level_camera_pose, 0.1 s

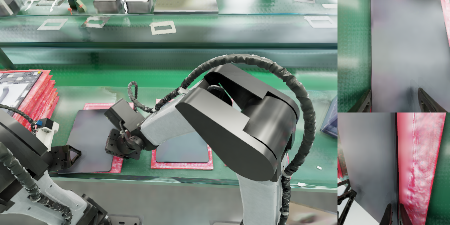R -191 552 309, -61 78 17, 79 62 -2, 12. L -330 549 297, 24 78 58, 96 -28 -2, 66. Camera 573, -3 76 64, 100 3 0
R452638327439578517579562498012 L417637324524578558596472498066

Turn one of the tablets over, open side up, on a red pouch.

R449637326435575514576565503011 L423632324533574558591458501065
